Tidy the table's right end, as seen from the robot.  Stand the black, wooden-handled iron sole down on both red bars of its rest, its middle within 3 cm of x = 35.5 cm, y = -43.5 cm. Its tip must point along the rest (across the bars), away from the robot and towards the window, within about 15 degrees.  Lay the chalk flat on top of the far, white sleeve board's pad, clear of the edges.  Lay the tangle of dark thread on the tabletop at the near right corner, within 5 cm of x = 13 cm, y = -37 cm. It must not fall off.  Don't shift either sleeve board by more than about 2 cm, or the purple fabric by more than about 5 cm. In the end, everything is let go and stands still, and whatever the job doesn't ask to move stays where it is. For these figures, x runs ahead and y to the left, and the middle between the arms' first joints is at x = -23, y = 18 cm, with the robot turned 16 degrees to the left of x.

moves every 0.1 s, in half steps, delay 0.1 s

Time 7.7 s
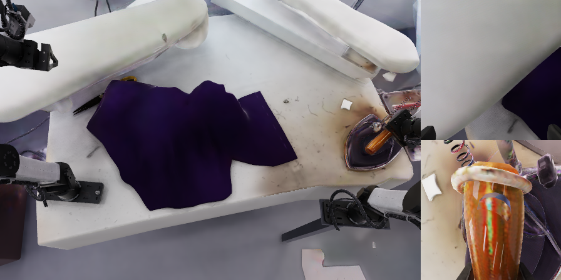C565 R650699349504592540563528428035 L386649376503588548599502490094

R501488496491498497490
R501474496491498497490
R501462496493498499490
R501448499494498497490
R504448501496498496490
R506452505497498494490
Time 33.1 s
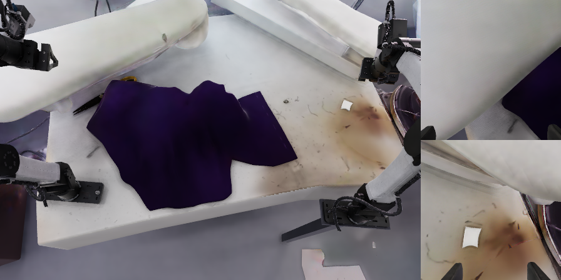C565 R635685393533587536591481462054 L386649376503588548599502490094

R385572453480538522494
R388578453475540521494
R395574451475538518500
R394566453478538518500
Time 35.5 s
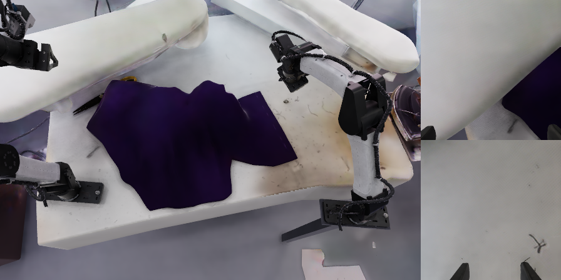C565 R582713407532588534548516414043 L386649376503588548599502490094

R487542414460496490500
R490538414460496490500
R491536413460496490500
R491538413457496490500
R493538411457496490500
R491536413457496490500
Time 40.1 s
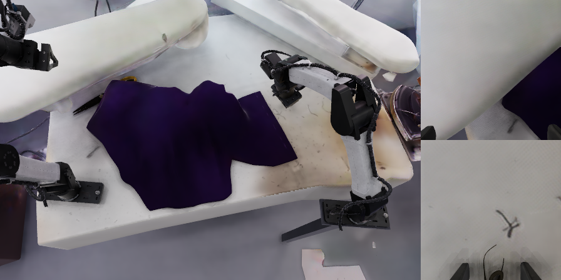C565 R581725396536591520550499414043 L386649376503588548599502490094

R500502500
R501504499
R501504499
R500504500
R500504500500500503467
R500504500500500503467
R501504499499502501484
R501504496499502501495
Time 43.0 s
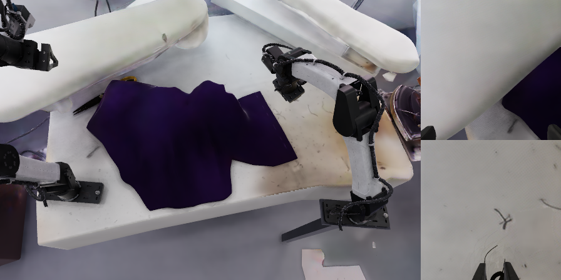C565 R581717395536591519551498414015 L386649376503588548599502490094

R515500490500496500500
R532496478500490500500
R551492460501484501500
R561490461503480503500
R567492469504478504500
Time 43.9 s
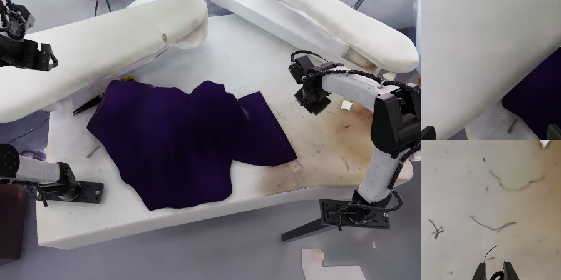C565 R601712377532592522565496424015 L386649376503588548599502490094

R560508474507470504500
R563510471506470503500
R563512471506468503500
R561512472507468501500
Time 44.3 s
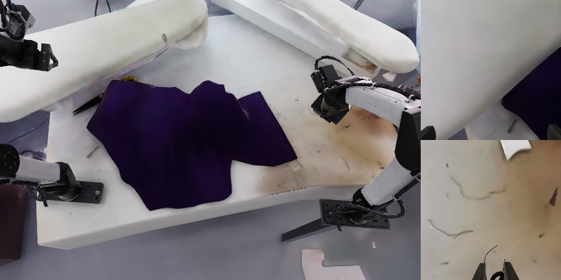C565 R613712368528592525573496432015 L386649376503588548599502490094

R561514472507468501500
R560514471507466501500
R560514471506466503500
R560514471506464503500
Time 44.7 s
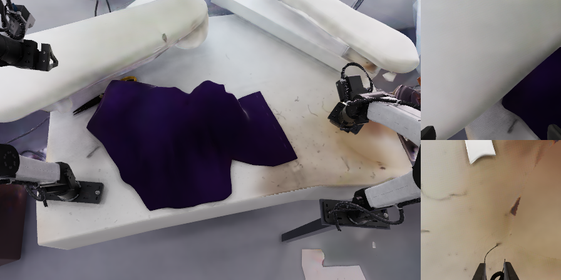C565 R623712360525593528580497440015 L386649376503588548599502490094

R560514471507464501500
R560516471507462501500
R558516470507462501500
R558514472507460501500
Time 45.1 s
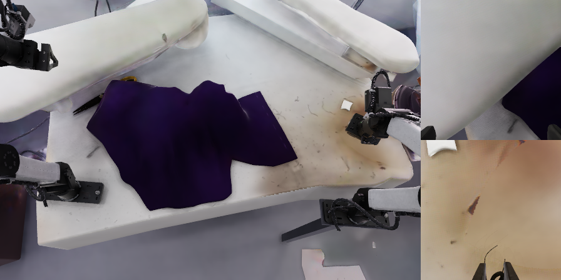C565 R635713352520593531586498449015 L386649376503588548599502490094

R557514471506458500500
R557512471506458500500
R557514471507458501500
R557514468507456501500
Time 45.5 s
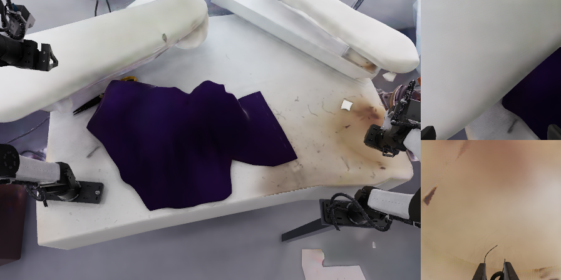C565 R647714343516593532591499458015 L386649376503588548599502490094

R555516467507456501500
R547524470508456500500
R537532475507460501500
R526540481504464501500
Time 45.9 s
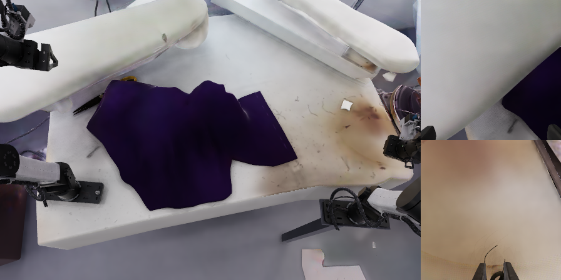C565 R658715335512593535596499471015 L386649376503588548599502490094

R515540490504470504500
R511540500506476503500
R509540505507482501500
R506542508507488501500
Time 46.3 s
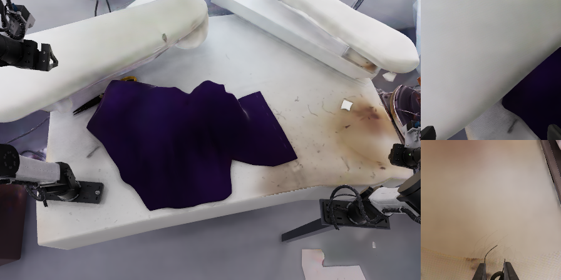C565 R661718333508593535598500478015 L386649376503588548599502490094

R506538508507492501500
R507534510508494500500
R509534508508494500500
R506532508507494501500
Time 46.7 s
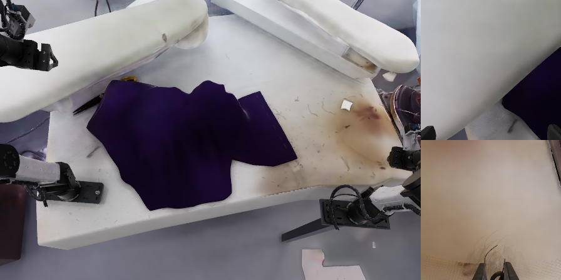C565 R662722332507593535598500480015 L386649376503588548599502490094

R503532508507496501500
R500530511509496503500
R499526510509496503500
R499524510507496504500
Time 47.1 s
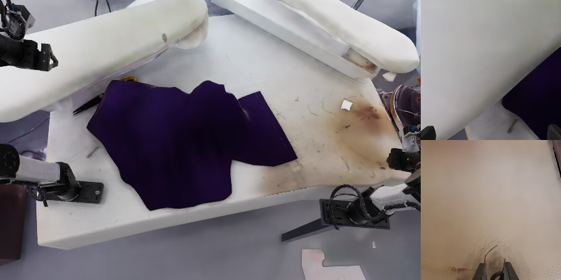C565 R662724332507593536598499481015 L386649376503588548599502490094

R497520509506496503500
R497520509506498503500
R497518509506498503500
R497518509506498503500
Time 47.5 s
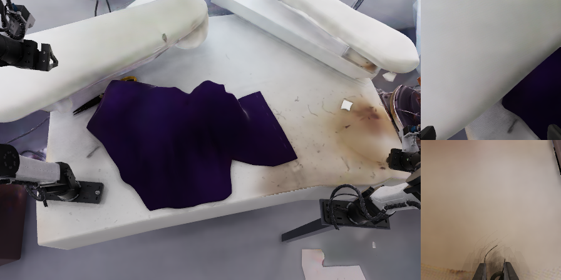C565 R662724332507593537598500481015 L386649376503588548599502490094

R497516506506498503500
R500508506
R499508504
R499508501
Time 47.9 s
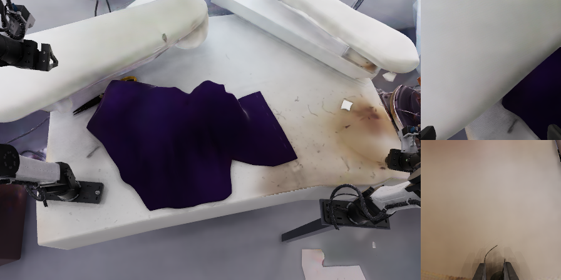C565 R662725333507592539598501482015 L386649376503588548599502490094

R496508499
R496508496
R493508493
R493508493
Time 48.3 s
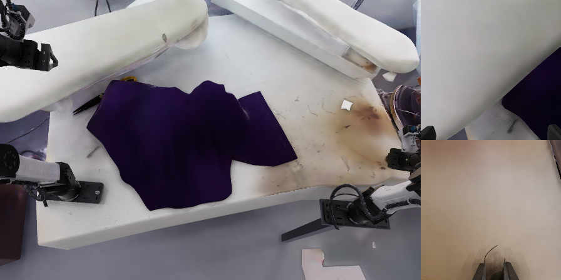C565 R663725334507591541598500482015 L386649376503588548599502490094

R494508492
R494508492
R494508492494500503520
R494508492494500503520
R493508490494500503513
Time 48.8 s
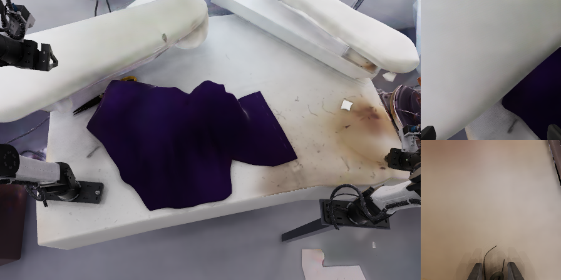C565 R663725334508591541598500482034 L386649376503588548599502490094

R490508490494500503500
R488508489493500504500
R488508489493500504500
R490496488493500504500
R490484488493500504500
R490468490494500503500
R490452490494500503500
R479430519500506500500
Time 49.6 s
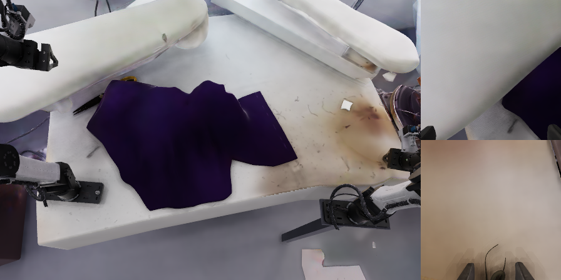C565 R661725333505592539598502483034 L386649376503588548599502490094

R479410552505510494500
R474422577510516493510
R476442584511522491510
R483462580510530493505
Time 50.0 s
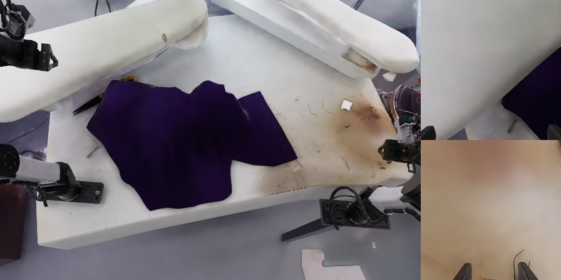C565 R652718342503592540599504483044 L386649376503588548599502490094

R492462588515532490506
R499462598518534487506
R505460603522534485500
R505454612523534484507
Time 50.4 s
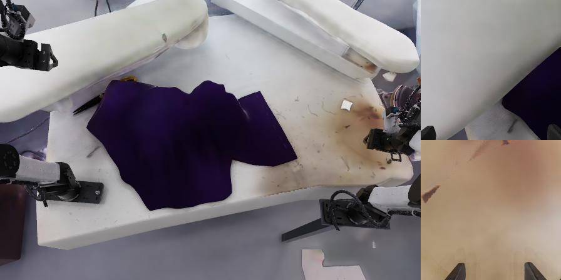C565 R645719352507592540597503476051 L386649376503588548599502490094

R505450617526534484507
R504448619529534483500
R500450620529532483505
R498452619529532483505
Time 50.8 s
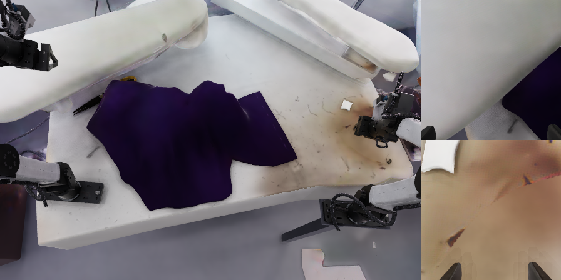C565 R640720364513590542595501468059 L386649376503588548599502490094

R498452616529530486500
R500456609529528486500
R503460596528526488500
R504464586525522488500
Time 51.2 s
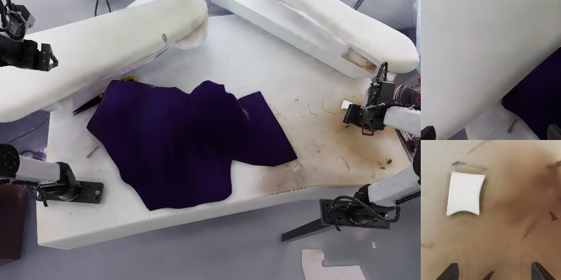C565 R637721374519588544592500462061 L386649376503588548599502490094

R506462579524520489500
R507460572522518491500
R508456565522514491500
R509458558522512491500
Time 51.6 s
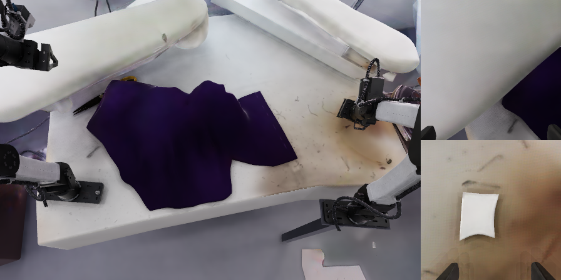C565 R635722379522587545591499458061 L386649376503588548599502490094

R509462555519512491500
R508464556519510491500
R506466558518510492500
R505466556519508491500
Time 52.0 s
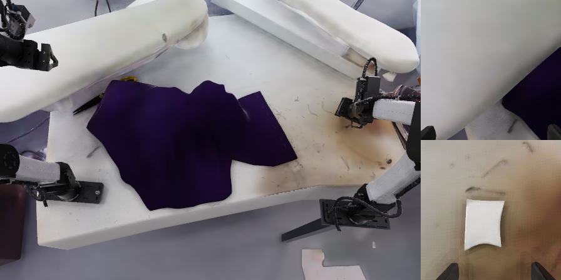C565 R635724381522587545590499457061 L386649376503588548599502490094

R508462554519508491500
R509458549519508491500
R512454546518508492500
R511454543518508492500
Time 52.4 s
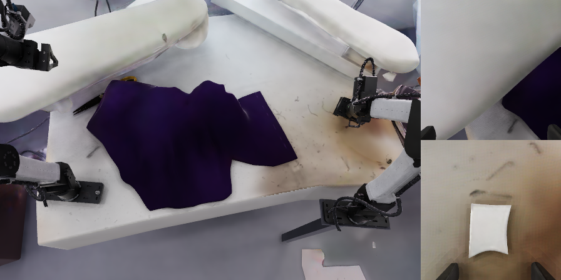C565 R634725382523586545590499457061 L386649376503588548599502490094

R511456543518508492500
R511458541518508492500
R508462535517506494500
R506474522510504495500
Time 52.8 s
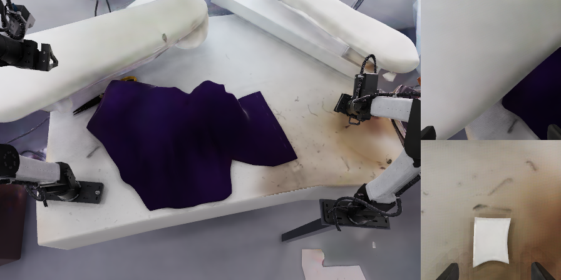C565 R635721386526583549589499455061 L386649376503588548599502490094

R505486510506504497500
R503490506
R500496500
hold
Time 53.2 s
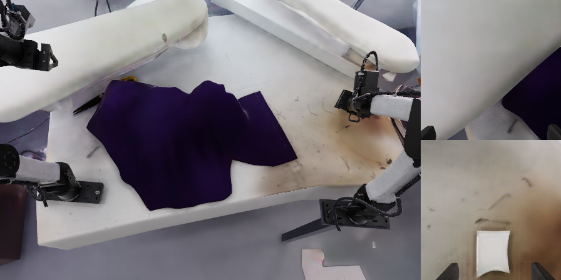C565 R636720388528582551588499453061 L386649376503588548599502490094

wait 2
R500502506503498500500
R502508513
R502516513504498498500
R503524508
R503532506
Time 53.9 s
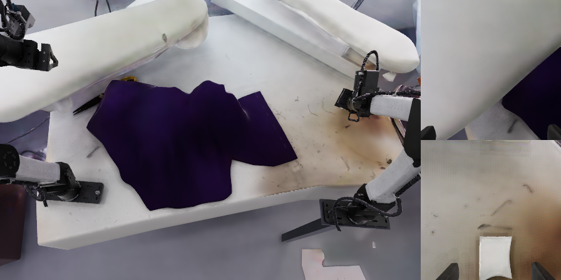C565 R636719390528580554588501453061 L386649376503588548599502490094

R503536500
R504538496
R504538493
R502534489
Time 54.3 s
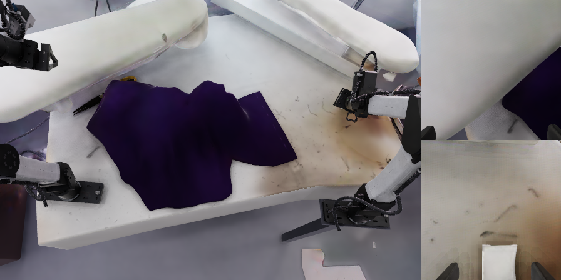C565 R636721392528579555588501453061 L386649376503588548599502490094

R502530486494498500500
R502528483493498499500
R502530483493498499500
R502532480492498500500
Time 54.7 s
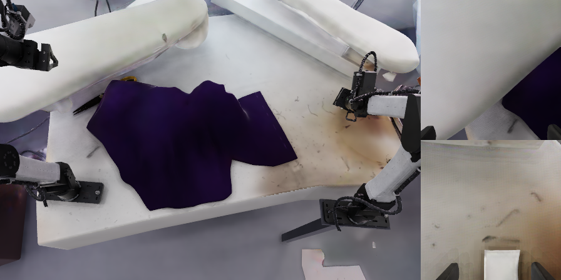C565 R636721393528578556588502453061 L386649376503588548599502490094

R502532480490498499500
R502530480490498499500
R501520484493498499500
R500510492
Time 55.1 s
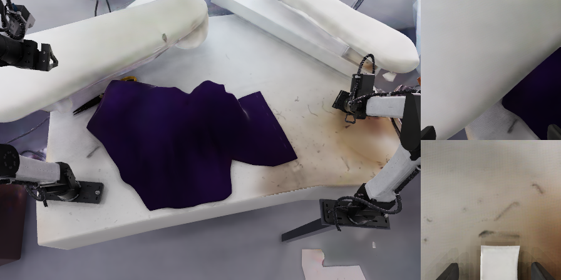C565 R636725390528580553589500454061 L386649376503588548599502490094

hold
hold
hold
R500502497499500501465
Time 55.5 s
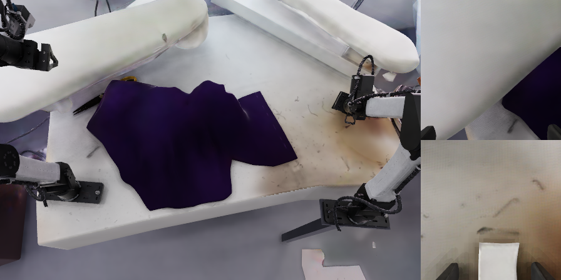C565 R636725390528580554589500454052 L386649376503588548599502490094

R500502497499500501465
R500492497499500501482
R498482496499498501494
R499458499499498501494
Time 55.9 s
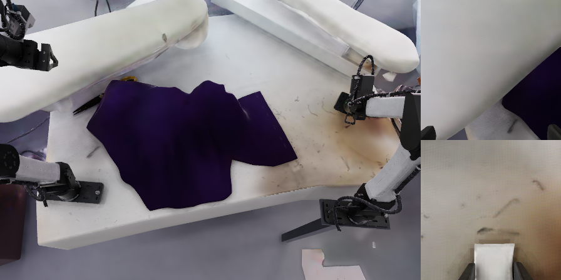C565 R636725390528580554589500454032 L386649376503588548599502490094

R497434497499498501494
R497436497499498501504
R499440507
R498450514507500501500
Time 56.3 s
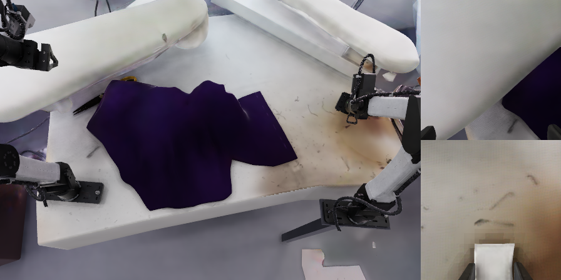C565 R636722388528581551589498455032 L386649376503588548599502490094

R498458514506500503500
R499456516507500501500
R501456517507500501500
R499458518510500501500
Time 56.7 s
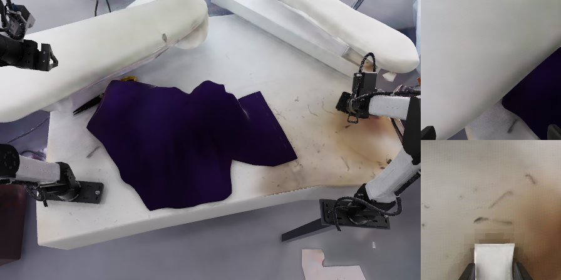C565 R636719389528581551589498455032 L386649376503588548599502490094

R499470513507500501500
R499488504
hold
R499504499
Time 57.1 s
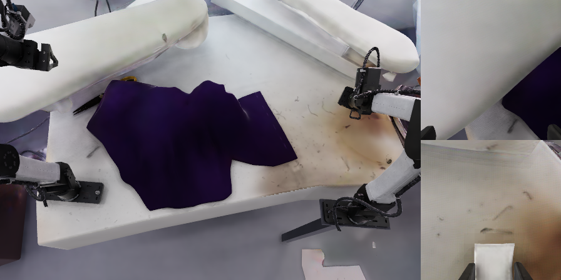C565 R636717390528580553589499455032 L386649376503588548599502490094

hold
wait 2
R490484493
R484468485
R472430468503500500500
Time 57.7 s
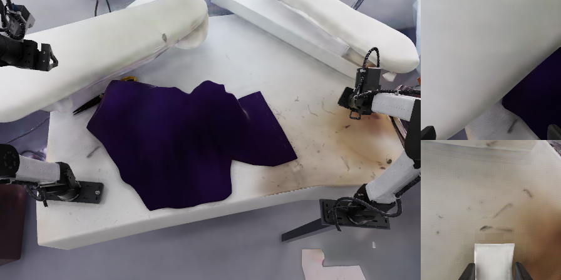C565 R636714389528580553589499455032 L386649376503588548599502490094

R462400456
R457382452504502498500
R466378452
R486382459497508494500
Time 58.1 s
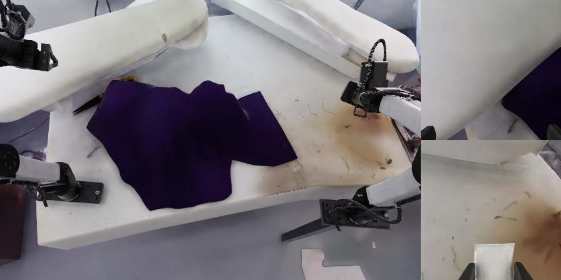C565 R628693385524577560590504457032 L386649376503588548599502490094

R496386463493510493500
R507390471491508492500
R513388480491508492500
R524396498491506492500
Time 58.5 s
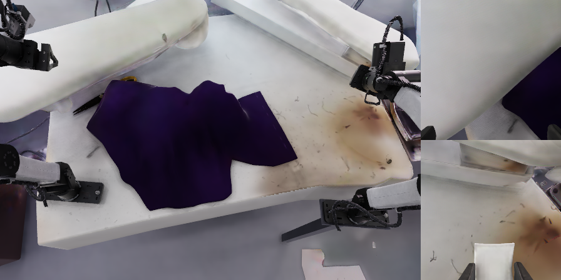C565 R627674385525575561590505457032 L386649376503588548599502490094

R534402513490506490500
R548446534486506492500
R558494549480506492500
R553530546479502494500
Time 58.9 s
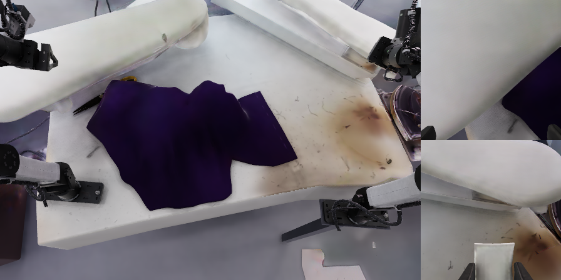C565 R632654391529572564589506454032 L386649376503588548599502490094

R546544554480498495500
R542540564487496496500
R538534562491496497500
R541540568493496499500
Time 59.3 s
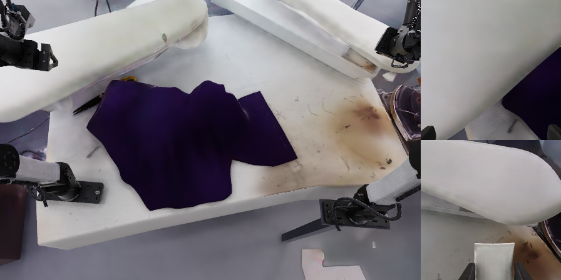C565 R640657399530575559588502453032 L386649376503588548599502490094

R542542575496496499500
R539538572
R542540578
R544536585
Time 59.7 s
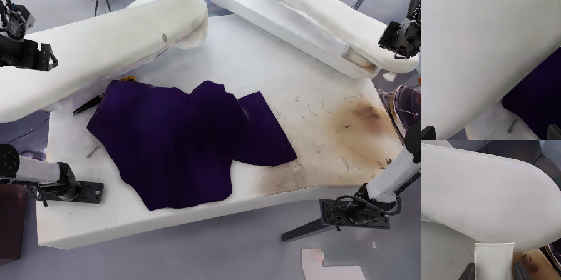C565 R646661409530576558588501453032 L386649376503588548599502490094

R541532579
R539538572
R535544562
R533542561
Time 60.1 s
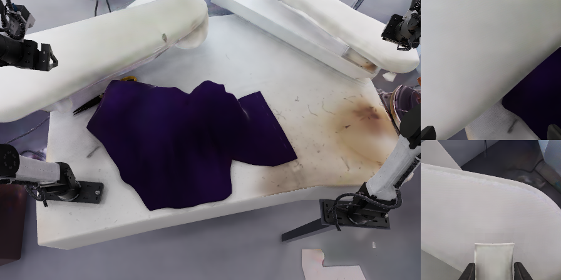C565 R652662419530574560588502453032 L386649376503588548599502490094

R529546551494498500500
R520544535492498500500
R512552522492498500500
R509556514492498500500
